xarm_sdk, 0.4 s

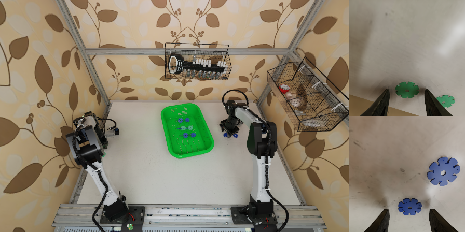R 453 -269 19, 0 0 -100, -87 -49 0, 54. L 372 502 14, 0 0 -100, -88 -47 0, 50. Camera -114 63 882, 64 0 -77, 0 -100 0
right.set_servo_cartesian([452.5, -269.2, 18.8, -179.8, 0.2, -61.0])
right.set_gripper_position(486)
left.set_servo_cartesian([372.4, 501.6, 14.4, 179.8, 0.1, -61.8])
left.set_gripper_position(448)

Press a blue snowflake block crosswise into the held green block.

right.set_servo_cartesian([450.2, -269.2, 10.0, -179.9, 0.2, -61.0])
left.set_servo_cartesian([369.3, 500.0, 9.7, 179.8, 0.4, -61.7])
left.set_gripper_position(449)
